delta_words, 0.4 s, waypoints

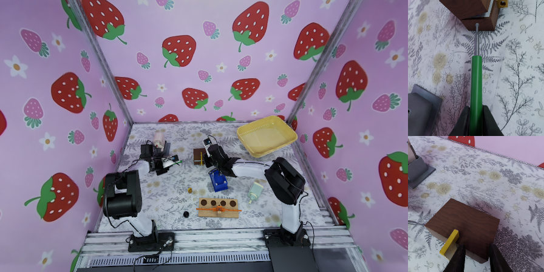R 20 811 539, -38 58 72, 88 -1 47, 28. L -194 850 496, 45 75 47, 29 38 -88, 13. Camera 911, 0 77 64, 100 0 0

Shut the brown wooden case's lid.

R left 3 down 17 away 2 tipaway 1 tipleft 1 open 1 L right 36 down 28 away 16 tipnear 11 cw 15 tipright 3 close 13
